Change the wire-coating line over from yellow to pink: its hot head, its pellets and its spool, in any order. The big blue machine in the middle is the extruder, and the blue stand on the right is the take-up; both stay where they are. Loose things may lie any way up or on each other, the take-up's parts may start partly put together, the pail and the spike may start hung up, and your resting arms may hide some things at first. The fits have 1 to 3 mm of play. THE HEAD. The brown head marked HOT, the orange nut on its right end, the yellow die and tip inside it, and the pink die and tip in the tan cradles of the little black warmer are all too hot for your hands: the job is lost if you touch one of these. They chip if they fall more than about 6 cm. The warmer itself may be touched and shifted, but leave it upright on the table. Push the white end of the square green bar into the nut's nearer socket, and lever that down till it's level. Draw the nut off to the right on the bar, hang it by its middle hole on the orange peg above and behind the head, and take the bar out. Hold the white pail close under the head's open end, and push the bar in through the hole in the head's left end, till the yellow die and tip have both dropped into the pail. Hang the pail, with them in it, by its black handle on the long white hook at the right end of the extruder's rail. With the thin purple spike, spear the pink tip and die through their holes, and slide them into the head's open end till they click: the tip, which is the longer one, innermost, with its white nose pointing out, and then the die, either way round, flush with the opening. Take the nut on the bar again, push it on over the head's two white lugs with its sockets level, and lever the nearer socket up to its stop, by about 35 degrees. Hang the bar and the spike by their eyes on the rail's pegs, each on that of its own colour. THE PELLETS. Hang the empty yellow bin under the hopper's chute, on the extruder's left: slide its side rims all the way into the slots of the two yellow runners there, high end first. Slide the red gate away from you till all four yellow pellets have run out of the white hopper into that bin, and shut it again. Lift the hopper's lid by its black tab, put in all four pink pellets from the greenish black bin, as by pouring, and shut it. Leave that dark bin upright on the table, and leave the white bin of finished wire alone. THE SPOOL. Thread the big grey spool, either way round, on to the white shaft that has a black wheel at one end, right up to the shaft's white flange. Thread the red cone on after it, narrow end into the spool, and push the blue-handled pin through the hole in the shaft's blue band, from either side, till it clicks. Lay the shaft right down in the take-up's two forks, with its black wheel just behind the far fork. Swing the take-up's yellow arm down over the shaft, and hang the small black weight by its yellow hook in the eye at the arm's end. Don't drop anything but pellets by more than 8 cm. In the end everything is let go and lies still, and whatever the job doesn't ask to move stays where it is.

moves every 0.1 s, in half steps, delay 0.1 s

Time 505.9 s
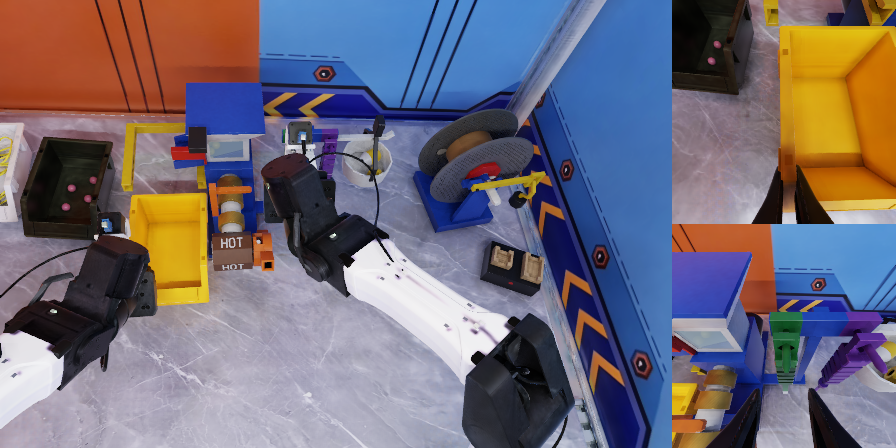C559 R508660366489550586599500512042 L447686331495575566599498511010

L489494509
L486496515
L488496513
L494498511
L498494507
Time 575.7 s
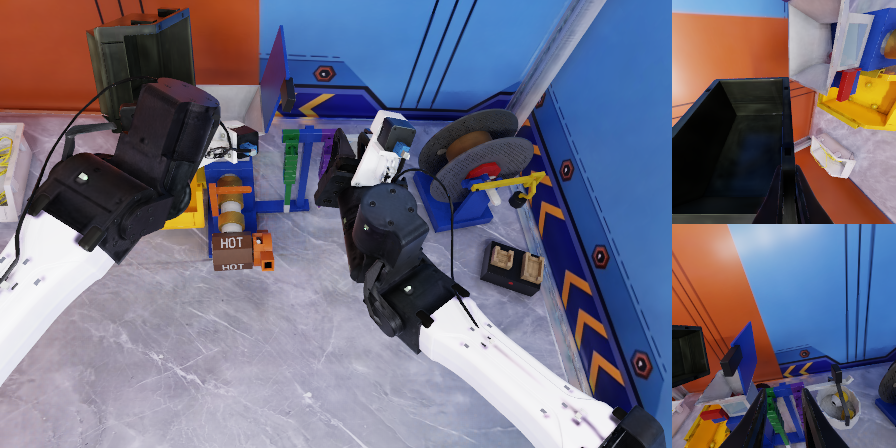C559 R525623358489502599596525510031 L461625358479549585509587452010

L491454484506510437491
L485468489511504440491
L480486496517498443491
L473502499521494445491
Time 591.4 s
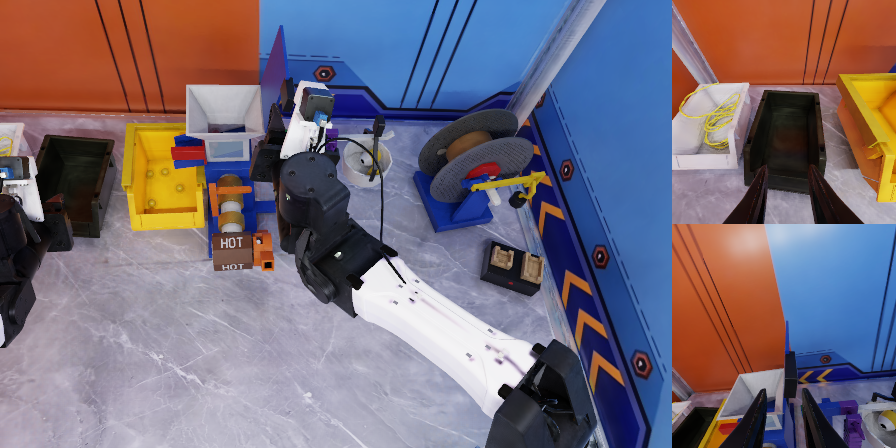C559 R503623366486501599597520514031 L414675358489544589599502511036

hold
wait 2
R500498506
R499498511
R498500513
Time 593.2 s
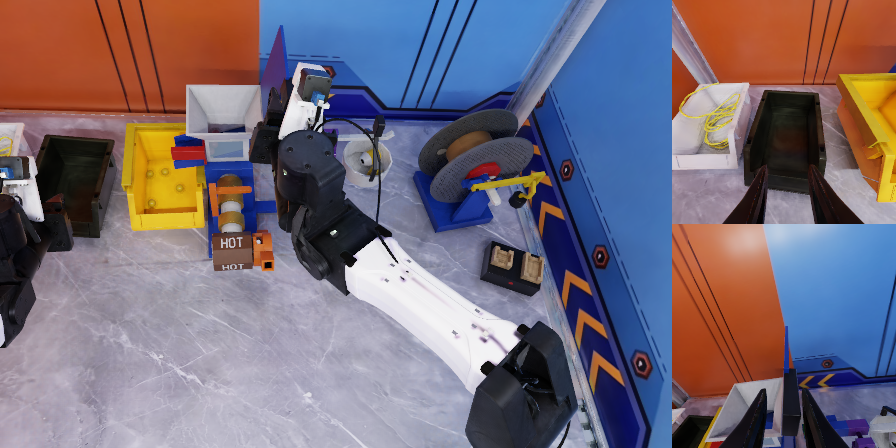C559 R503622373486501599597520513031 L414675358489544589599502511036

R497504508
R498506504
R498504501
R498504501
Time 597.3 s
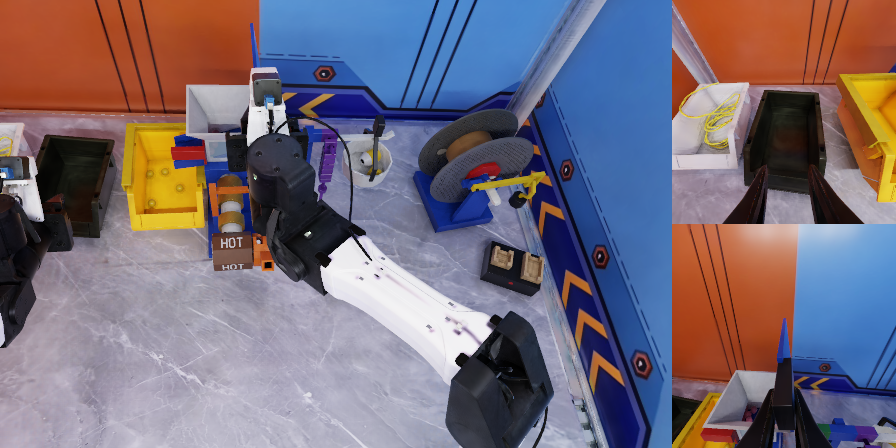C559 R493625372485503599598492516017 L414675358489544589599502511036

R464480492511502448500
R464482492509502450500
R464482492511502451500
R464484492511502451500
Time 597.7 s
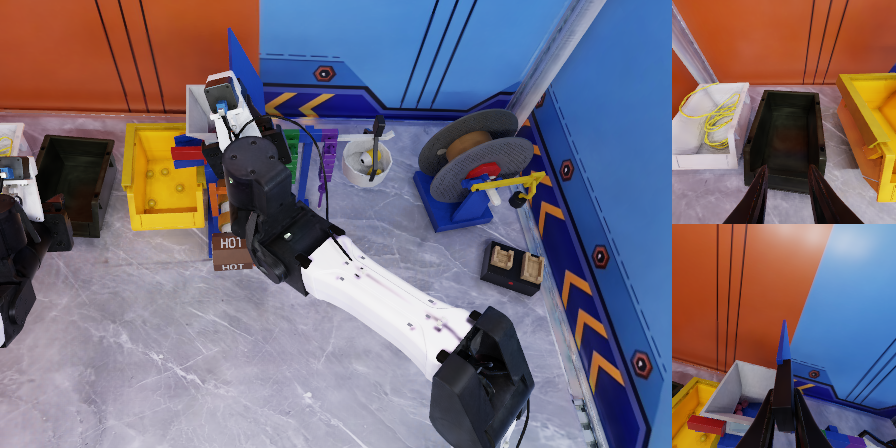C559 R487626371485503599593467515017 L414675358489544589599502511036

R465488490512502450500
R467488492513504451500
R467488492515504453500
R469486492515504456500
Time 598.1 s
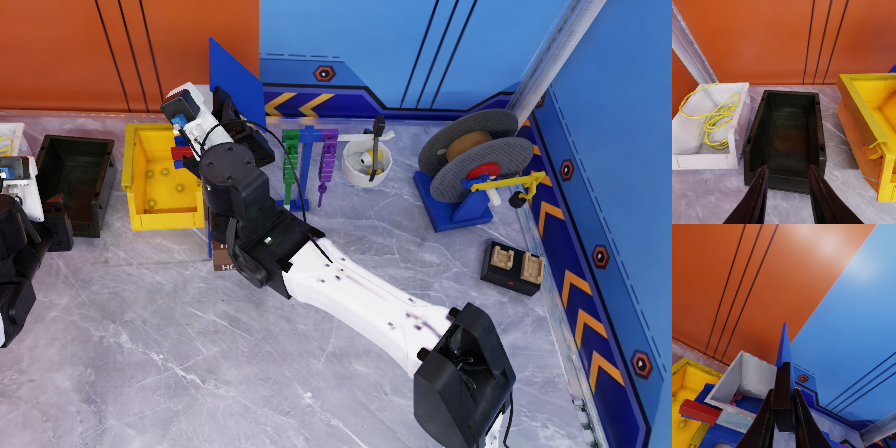C559 R481630370485503599581443515017 L414675358489544589599502511036

R469484492516504457500
R472484492516502457500
R474486494516502457500
R476492494515502456500
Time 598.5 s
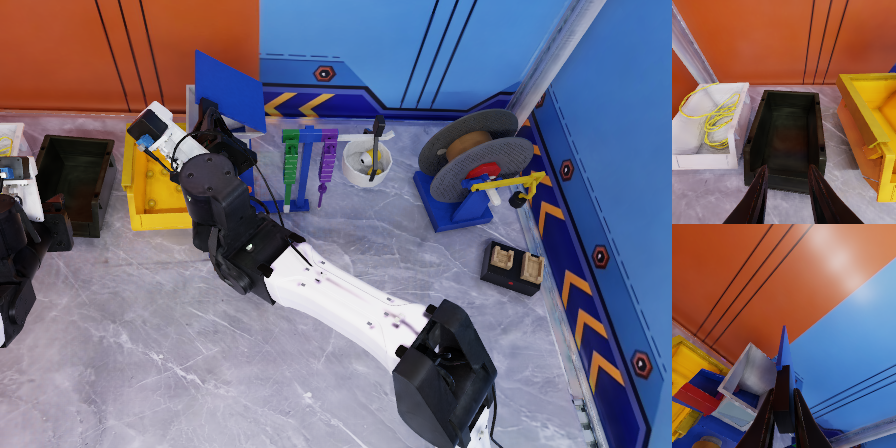C559 R476633369484503599565425512017 L414675358489544589599502511036

R476496494515504456500
R479502494515504456500
R479506494513504454500
R483510496513502454500
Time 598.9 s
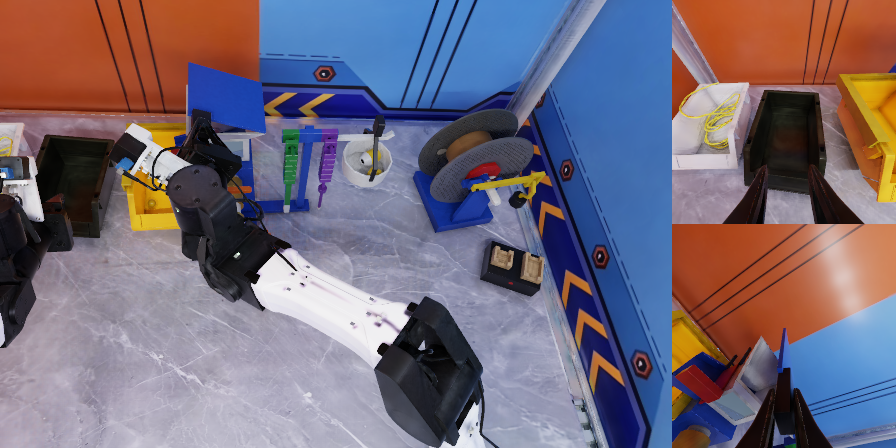C559 R473638369485503599544411509017 L414675358489544589599502511036

R487514498510502457500
R493512498510502465500
R494516500507502468500
R497520500505502469500
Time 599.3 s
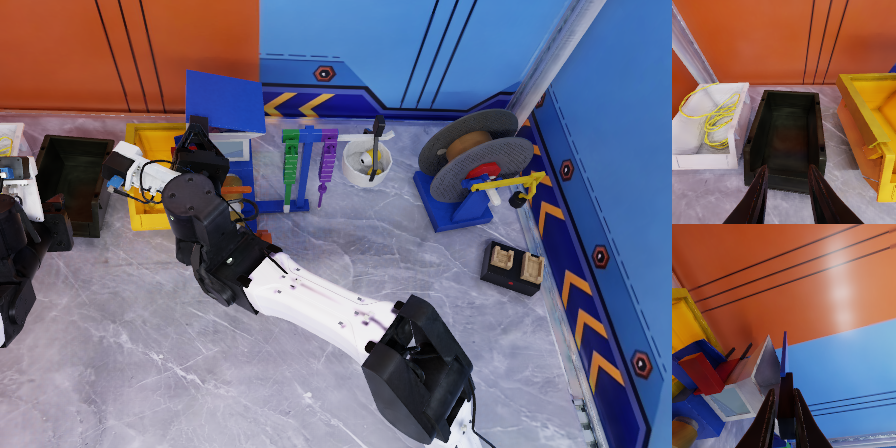C559 R471641369484502599524403505017 L414675358489544589599502511036

R496522501505502469500
R497520500505502475500
R497518503505502475500
R497518503506502474500
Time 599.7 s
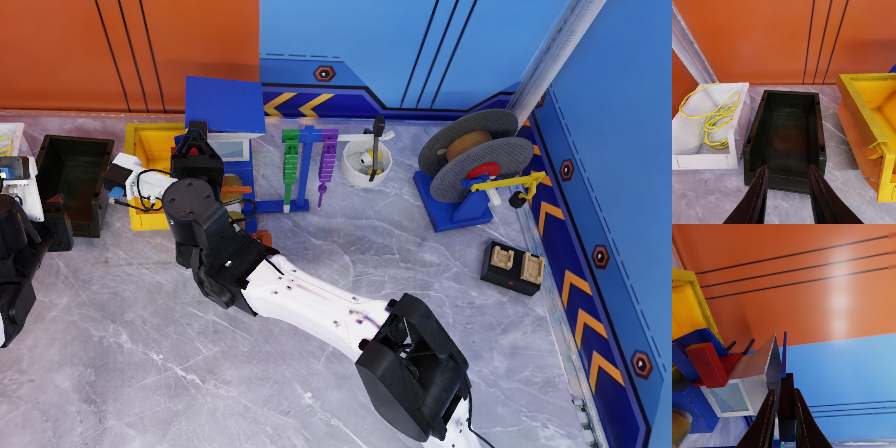C559 R471644369484502599510401504017 L414675358489544589599502511036

R497518503505502472500
R498514501504502478500
R500510500503502485500
R500504500503502492500
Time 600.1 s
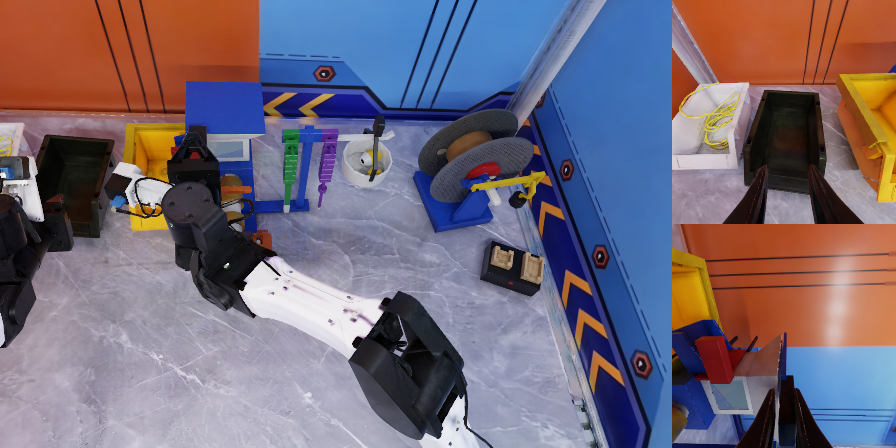C559 R471646370484502599500400502017 L414675358489544589599502511036

hold
hold
hold
R502502499500502500515
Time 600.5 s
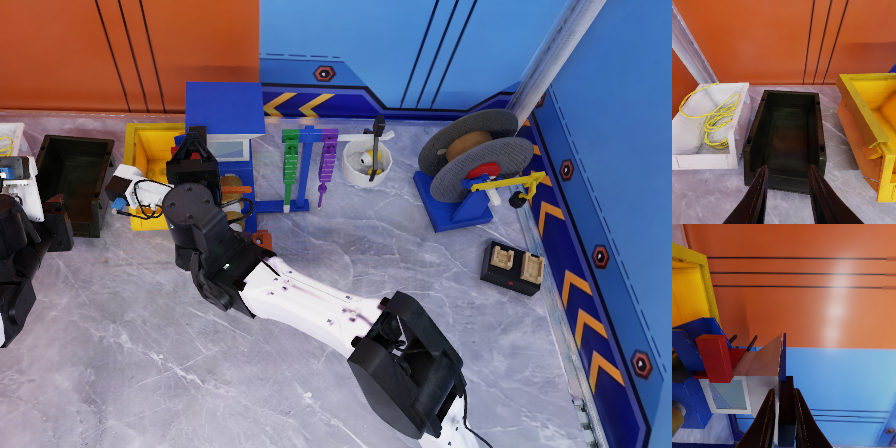C559 R470646370484501599498400501017 L414675358489544589599502511036

R502502499500502500515
R502500499500502500509
hold
hold
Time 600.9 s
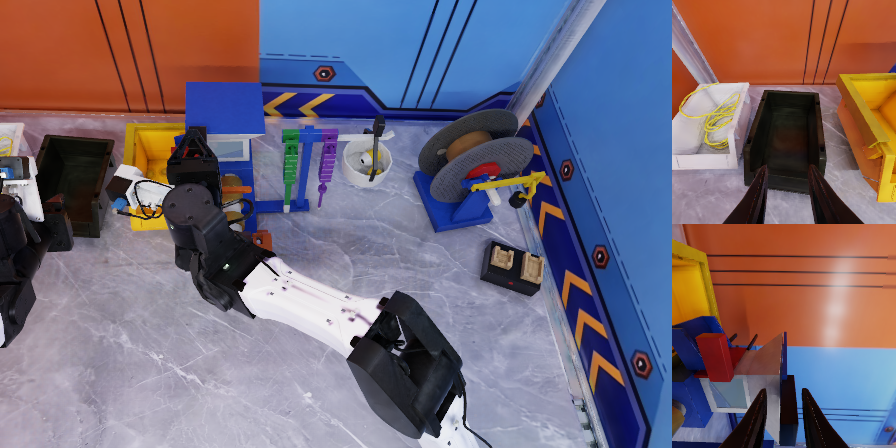C559 R471646370485501599498400501031 L414675358489544589599502511036

hold
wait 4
R506486476501500504500
R512470450502500506500
R516460439504500507500
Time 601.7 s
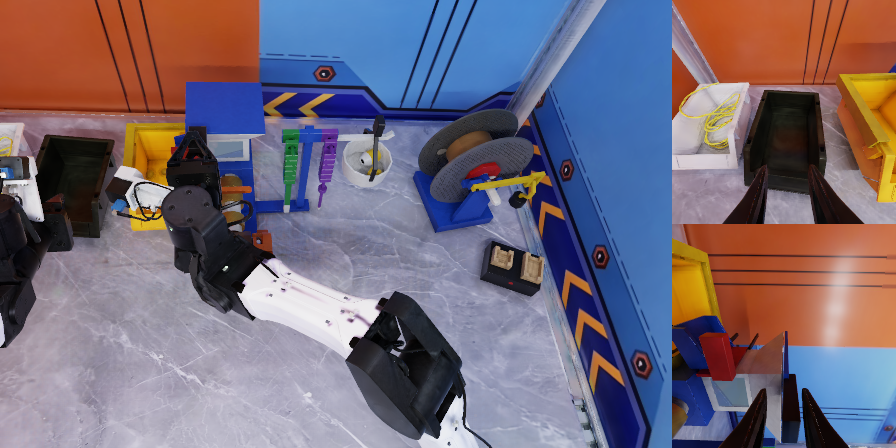C559 R471648368486501599498400501031 L414675358489544589599502511036

R534444426504500507500
R547440423504500507500
R548440448505502509500
R562428468506504510500
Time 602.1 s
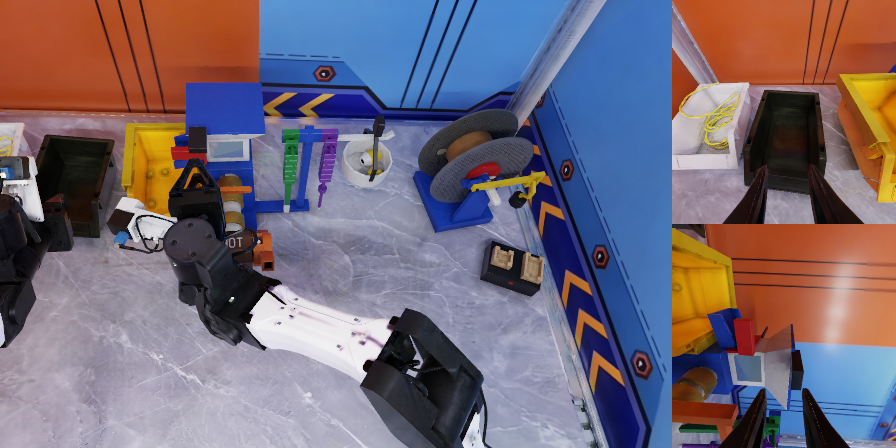C559 R475647356484503599496400502031 L414675358489544589599502511036

R569428482506504510500
R576436484502502506500
R562438492504502507500
R554442493504502507500
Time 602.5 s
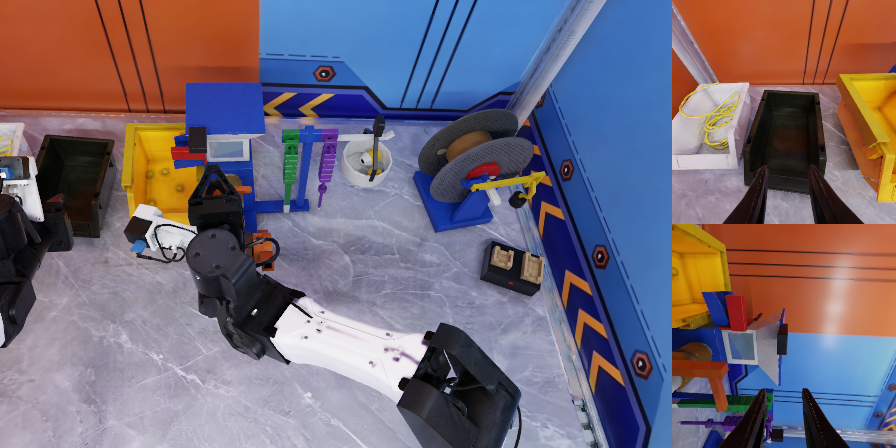C559 R482642354486502599497400502031 L414675358489544589599502511036

R545456490
R541464486
R538460489
R536458490
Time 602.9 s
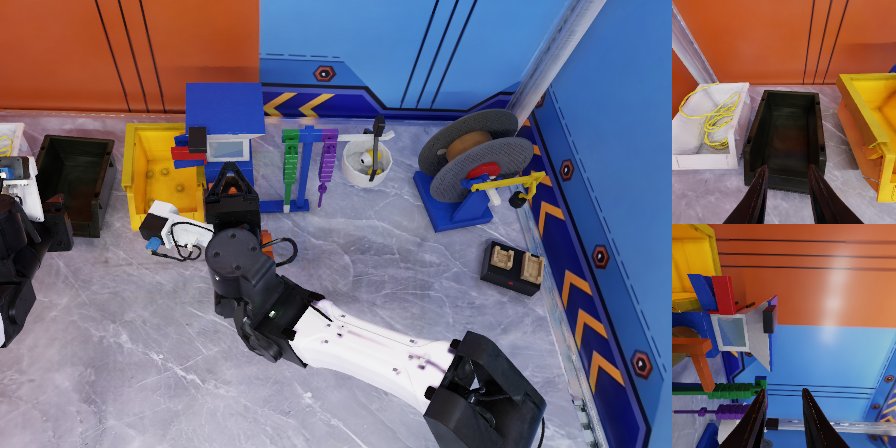C559 R487640352487502599497400501031 L414675358489544589599502511036

R533460492
R532464491
R530468492
R529468491
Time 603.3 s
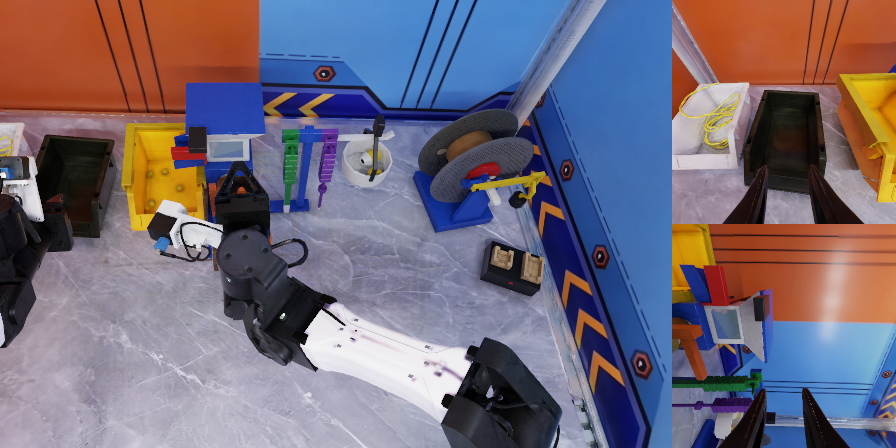C559 R490638351487501599498400501031 L414675358489544589599502511036

R524468495
R520470496
R517474498
R516476497
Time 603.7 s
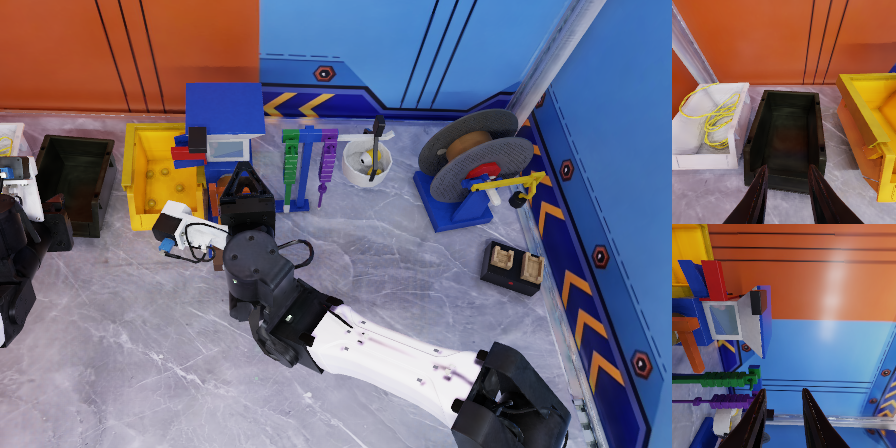C559 R491637350487501599498400501031 L414675358489544589599502511036

R516476497
R514476498
R507484499
hold
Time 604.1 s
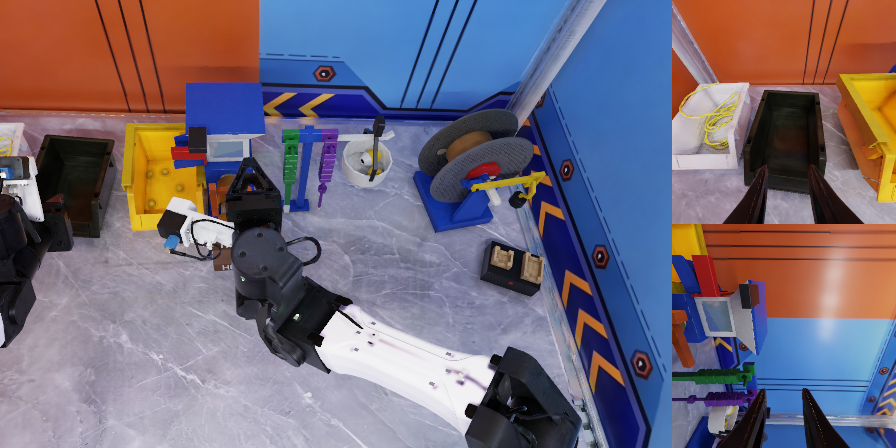C559 R493634350487500599500400500031 L414675358489544589599502511036

R497506500
R497506500
R498504501
hold
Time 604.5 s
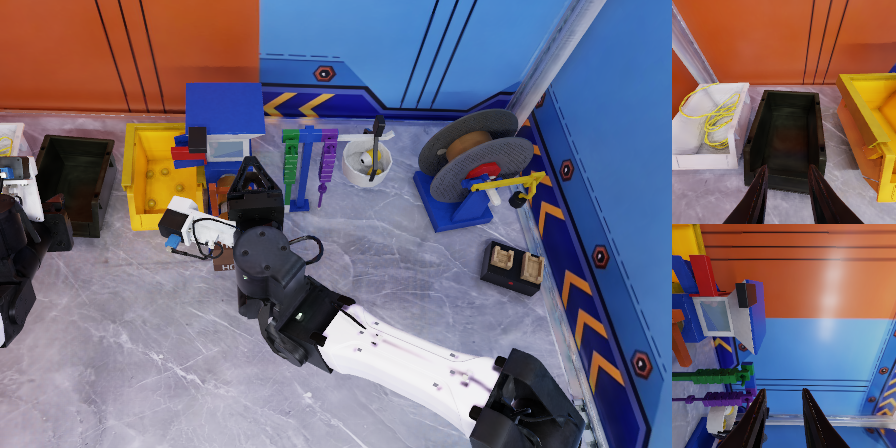C559 R493634350486501599499400500031 L414675358489544589599502511036

hold
hold
hold
hold
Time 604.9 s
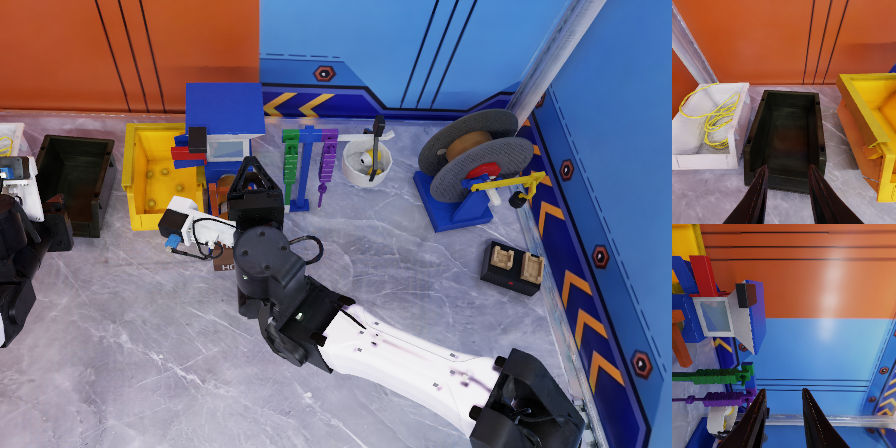C559 R493634350486501599500400501031 L414675358489544589599502511036

hold
hold
hold
hold
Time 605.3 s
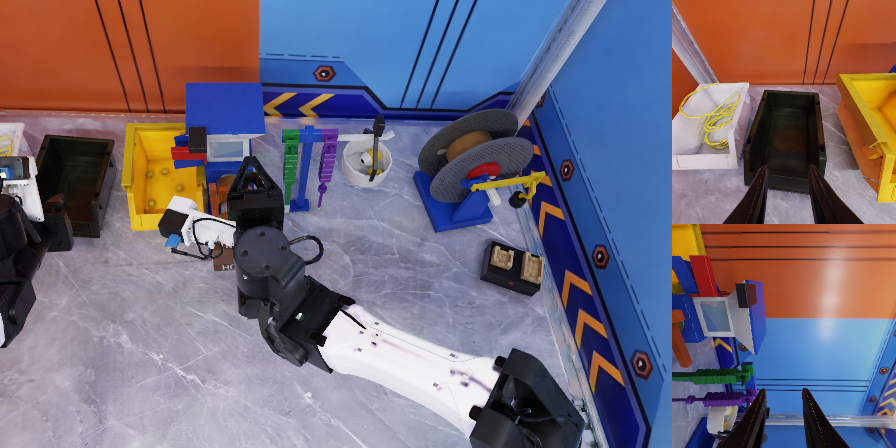C559 R493634350486501599500400501031 L414675358489544589599502511036

hold
hold
hold
hold
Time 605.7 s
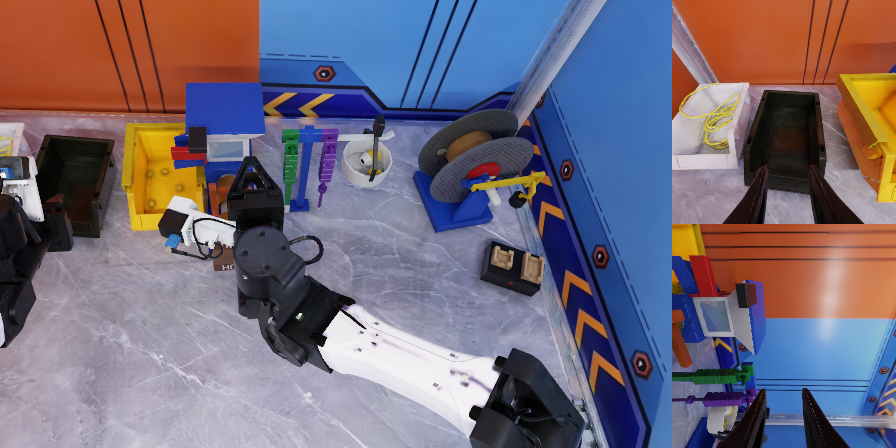C559 R493634350486501599500400501031 L414675358489544589599502511036

done
